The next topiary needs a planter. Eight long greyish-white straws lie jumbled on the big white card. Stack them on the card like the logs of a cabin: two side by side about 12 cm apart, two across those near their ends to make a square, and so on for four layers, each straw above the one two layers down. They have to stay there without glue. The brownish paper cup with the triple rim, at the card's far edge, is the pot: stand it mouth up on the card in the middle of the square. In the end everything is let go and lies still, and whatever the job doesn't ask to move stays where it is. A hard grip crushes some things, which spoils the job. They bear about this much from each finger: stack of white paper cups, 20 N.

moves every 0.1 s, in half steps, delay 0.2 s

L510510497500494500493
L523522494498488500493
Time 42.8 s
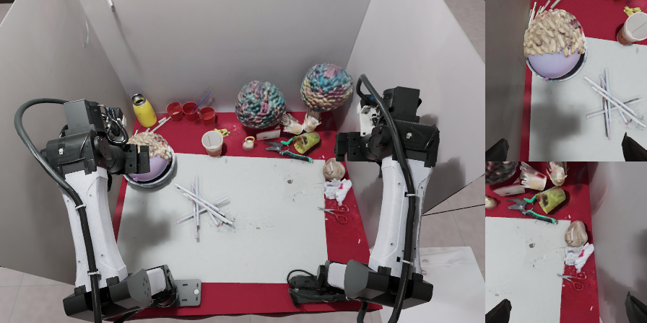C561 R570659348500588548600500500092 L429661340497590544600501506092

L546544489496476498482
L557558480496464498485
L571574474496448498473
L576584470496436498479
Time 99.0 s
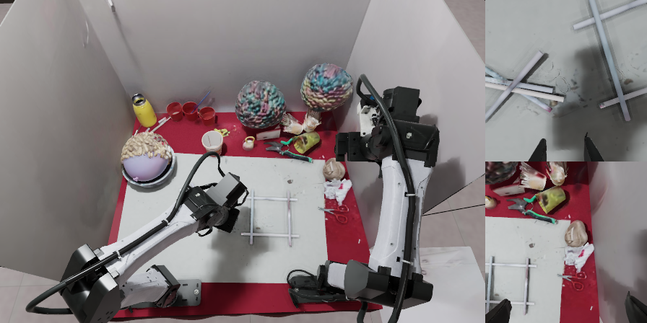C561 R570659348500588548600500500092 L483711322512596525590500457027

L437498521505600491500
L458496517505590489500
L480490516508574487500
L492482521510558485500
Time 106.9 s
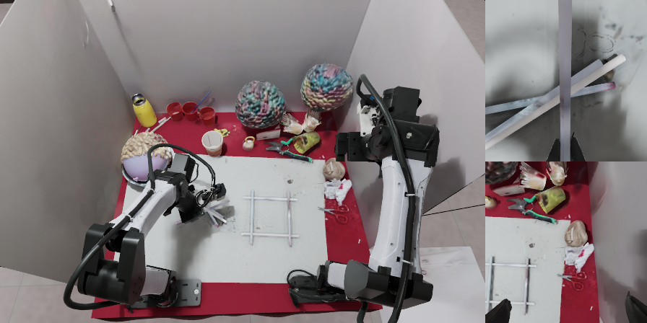C561 R570659348500588548600500500092 L466724329523597504537495407007

L636466469505522507500
L638480469503520508500
L638488471503518508500
L632498474503518508500
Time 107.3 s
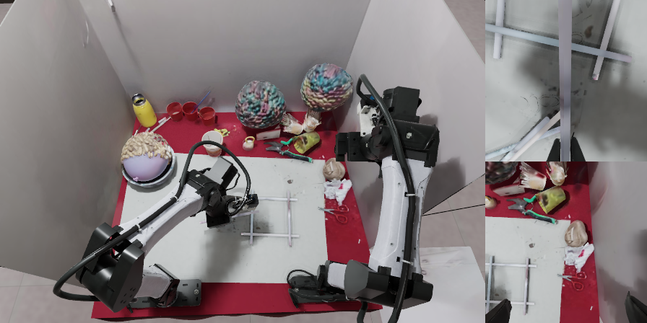C561 R570659348500588548600500500092 L490717322521598502514499401007

L627506478503518506500
L598518487504514504500
L575526496504510500500
L544524505504506498500
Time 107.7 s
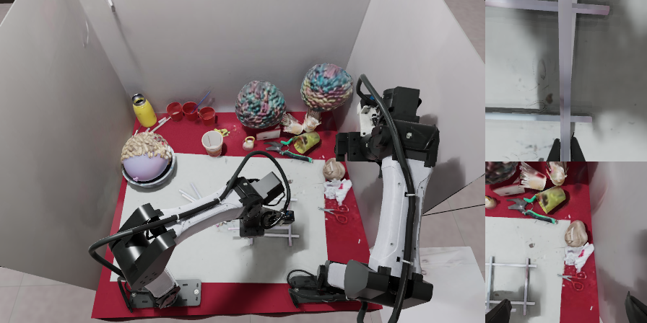C561 R570659348500588548600500500092 L511720314514599497500497400007

L529520509504506498500
L519512510504504498500
L511510507
L508510505
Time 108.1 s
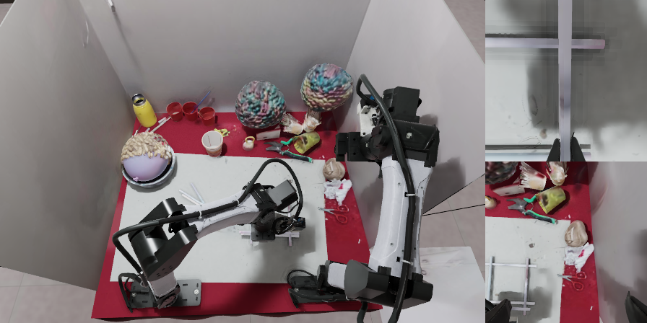C561 R570659348500588548600500500092 L517725314514599497497498400007

L506510503
L502510500
L502510500
L502506500
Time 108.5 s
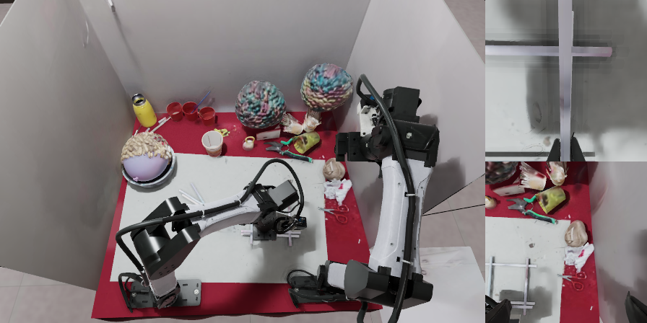C561 R570659348500588548600500500092 L518726314515599498497499400007

L502506500
L502504500
L502504500
L502504500
L502504500
L502504498
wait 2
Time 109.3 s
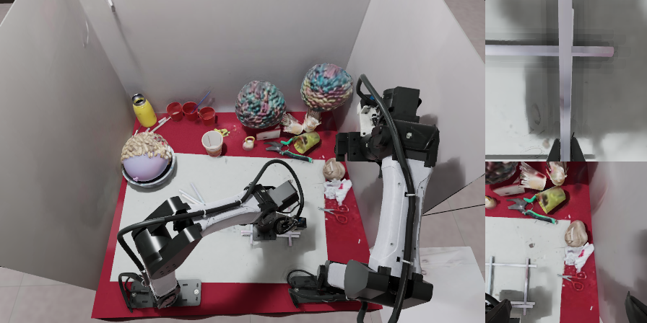C561 R570659348500588548600500500092 L518727314514599498496499400007

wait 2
L502504502
L502508502
L502510502
L498510500
L496508498500502500536
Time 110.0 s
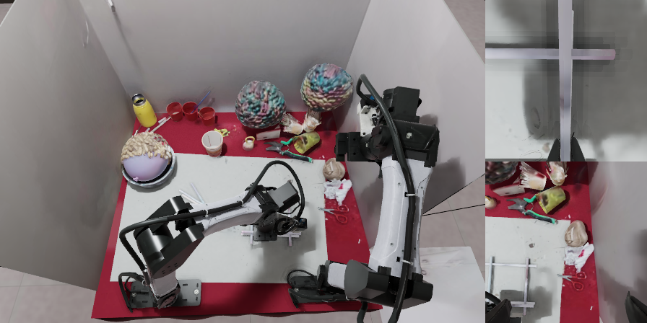C561 R570659348500588548600500500092 L519728315514599499496499400007

L496504498500502500536
L496502500500502500518
hold
hold
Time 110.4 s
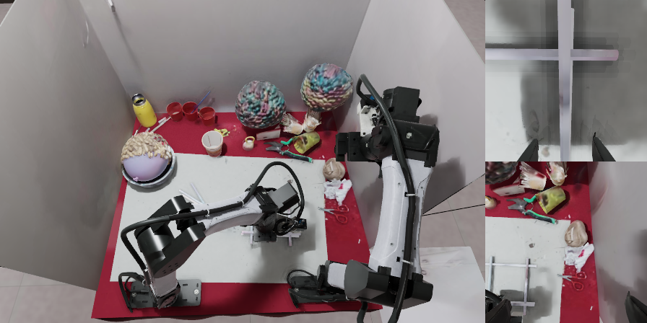C561 R570659348500588548600500500092 L519729314514599499496499400042

hold
L500494500
L502488502
L506476505
L509462505
L511434511502504496500
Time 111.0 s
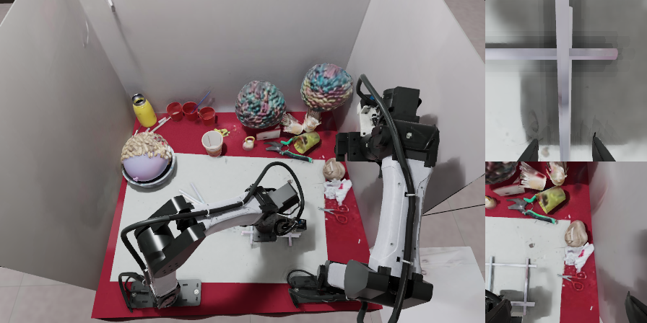C561 R570659348500588548600500500092 L518729314513599498495499400042

L512412517503508490500
L470404535504518484500
L430402549503528476500
L395418561501538472489
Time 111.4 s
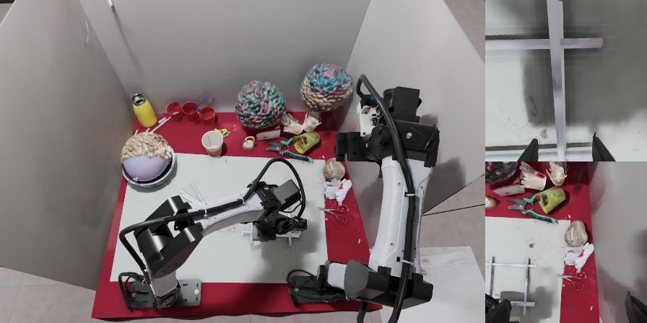C561 R570659348500588548600500500092 L516724314510599496492496400042

L381446553499548474489
L375474542494554477488
L379484541494558477493
L391484540497558473500
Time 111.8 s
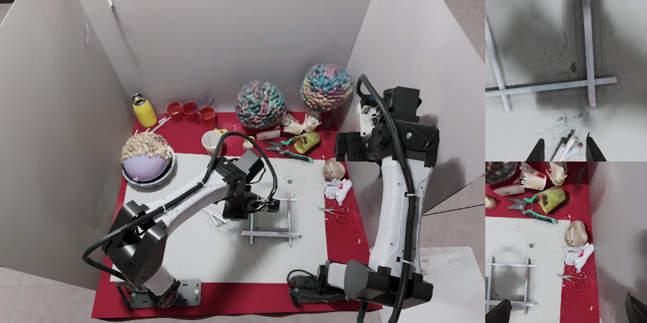C561 R570659348500588548600500500092 L497713326517598494482497402030

L401486539499558474500
L428488536503550476500
L450486537505544476500
L471482529506534481500
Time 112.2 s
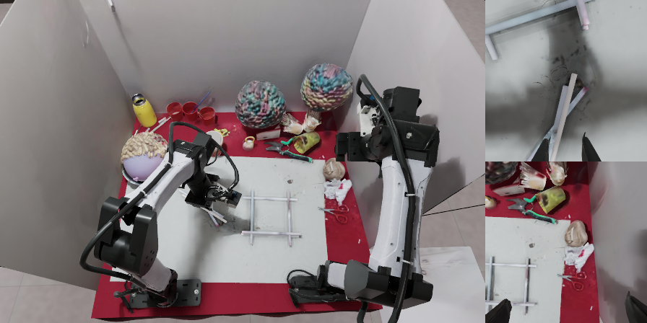C561 R570659348500588548600500500092 L475714332521596484462493408025

L479482526506524483500
L488482521506516487500
L492482517503510488500
L498484516503506490500
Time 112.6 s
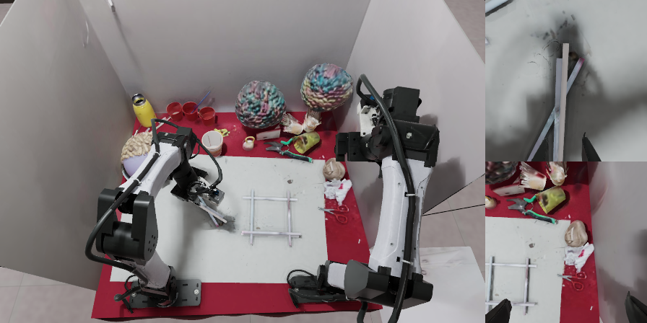C561 R570659348500588548600500500092 L468714335524595481449495414025

L500484514503502490500
L501484512501500490500
L501484512501498492500
L505484511501498492500
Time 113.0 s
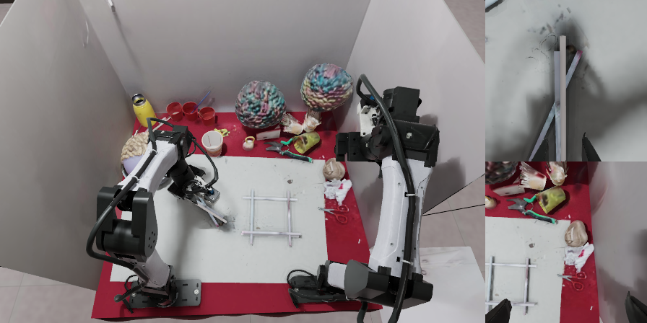C561 R570659348500588548600500500092 L466714336524595480445497417025

L505484509503498492500
L507484509501498492500
L507484509501498492500
L505484509501496492500
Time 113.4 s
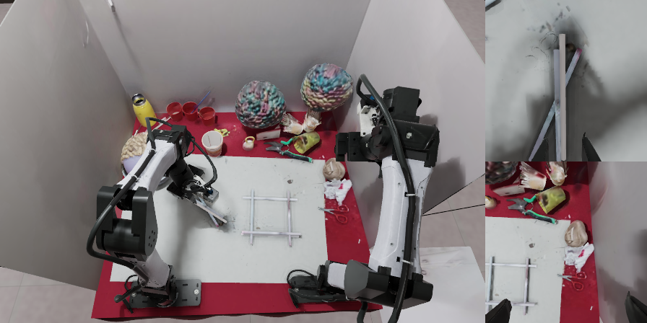C561 R570659348500588548600500500092 L465714337525595480444497417025

L505484509501496492500
L507484509501496492500
L507484509501498492500
L507484509501498492500
L507484509503496492500
L507486509503496492500
L507486509501496492500
L507486509501496492500
L507486509501496492500
L507486509501496492500
L507486509501496492500
L505486507501498494500
L504492504
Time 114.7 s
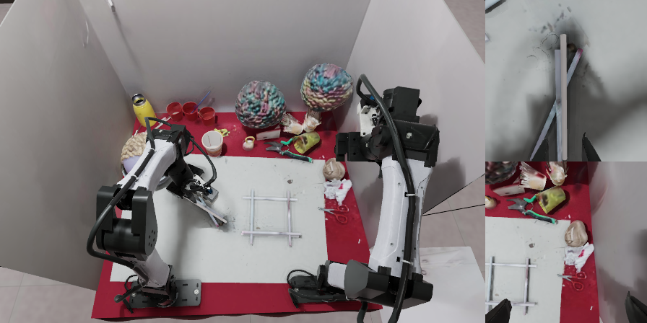C561 R570659348500588548600500500092 L466713337526595480444498417025

L502496502
hold
hold
hold
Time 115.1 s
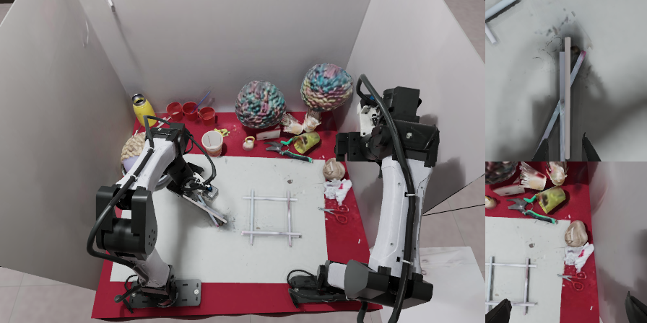C561 R570659348500588548600500500092 L466712338528594481445499417025

L515502490504500502500
L530506479504500504500
L559512454507498511500
L580516432508496515500
L578534428510492519500
L565554437508486521500
L531566453506484521500
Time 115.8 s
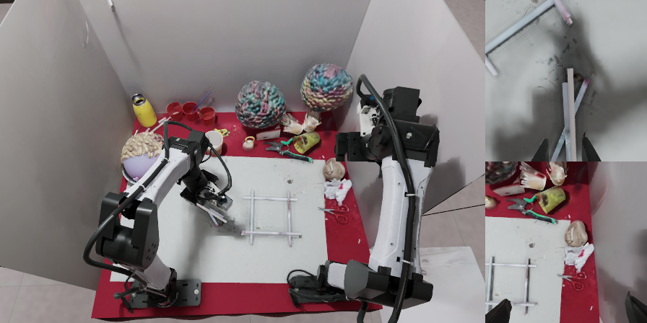C561 R570659348500588548600500500092 L478714332525595484440502420025

L507564471504484521500
L492550483504486517500
L491542487503490512500
L489536487499494510500
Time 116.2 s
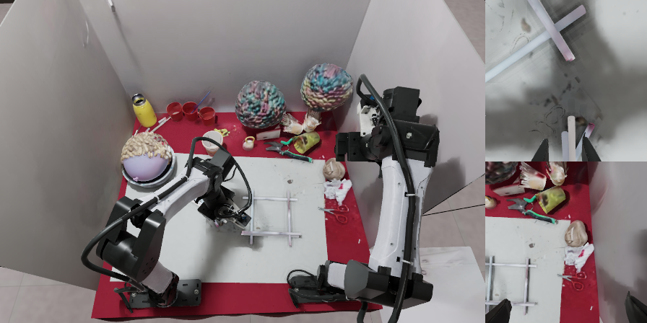C561 R570659348500588548600500500092 L486723326520597488442501418025

L491534487499496510500
L491528487499496508500
L491524487499496508500
L491520487499496508500
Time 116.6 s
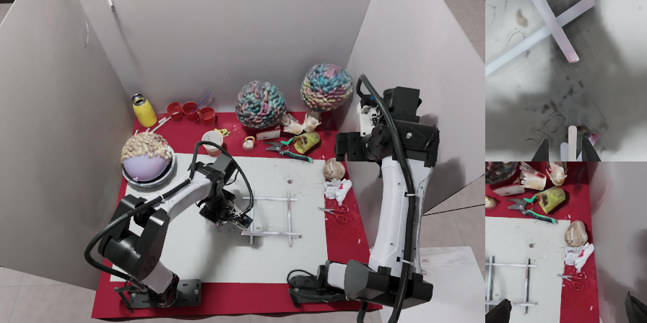C561 R570659348500588548600500500092 L486727325518598489444501417025

L491520487499498508500
L491518487499498508500
L489518489499498508500
L491516489499498506500
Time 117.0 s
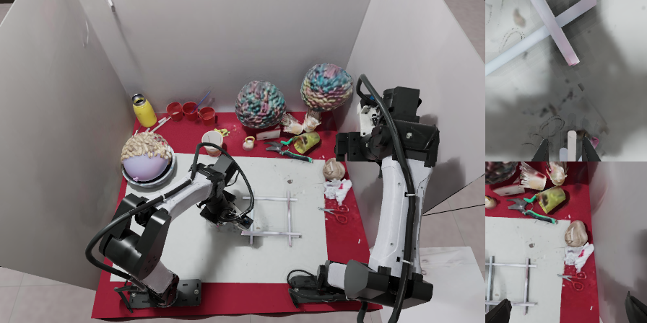C561 R570659348500588548600500500092 L486728325518598489445501417025

L491516489499498506500
L491514489499498506500
L489514489499498506500
L491514489499498506500
L491514489499498506500
L491514489499498506500
L491514489499498506500
L491514489499498506500
L493510491501498506500
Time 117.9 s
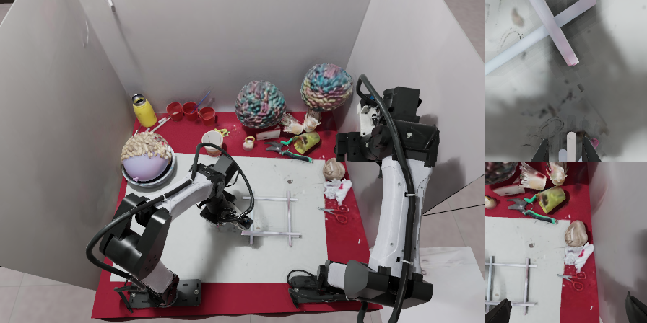C561 R570659348500588548600500500092 L486729325518598489445500417025

L494506495
L496502500
hold
hold
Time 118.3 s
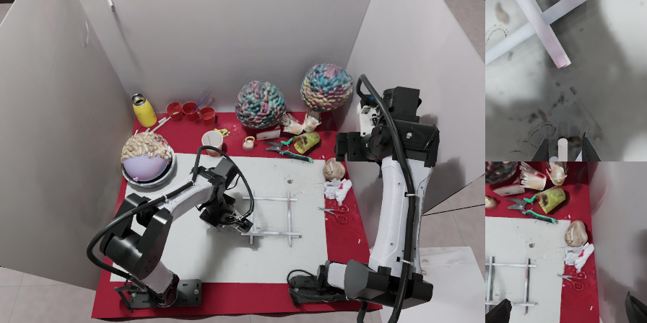C561 R570659348500588548600500500092 L485730324516598488445499416025

hold
L502498500
L504496500
L504496500500500500481
L502496502500500500481
L502496502500500500494
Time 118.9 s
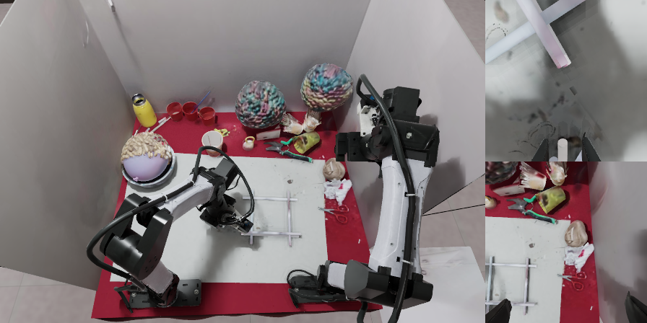C561 R570659348500588548600500500092 L485730324515598489446499416019

L502496502
L502496502
L502496502
L504490504
